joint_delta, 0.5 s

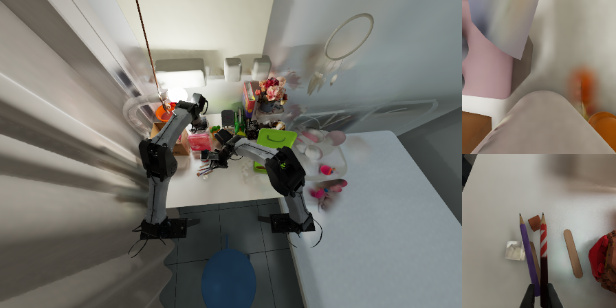R joints 40 129 95 -40 -42 -50, 290 85 42, -29 64 -71, 96 19 -22, 13. L joints -18 143 135 -67 -8 -24, 525 160 74, 29 5 -95, 11 -99 -2, 33. Camera 51 2 730, 41 -3 -91, -4 -100 2

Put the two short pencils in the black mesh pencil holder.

R485457653241671366487 L470398504494413507491
